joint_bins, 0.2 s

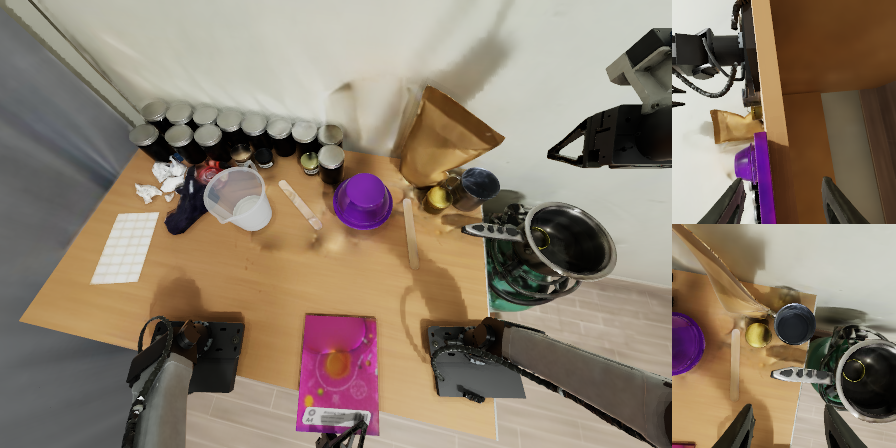R joints -13 78 98 -82 -6 -12, 287 -355 312, 48 0 -88, 1 -100 1, 51. L joints -138 143 77 -43 -79 -17, -153 -49 -5, 70 -69 -18, -12 14 -98, 56. Camera 57 -2 572, 38 1 -92, 2 -100 0

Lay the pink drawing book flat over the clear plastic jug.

128 128 128 128 128 128 142 128 128 128 129 128 128 43
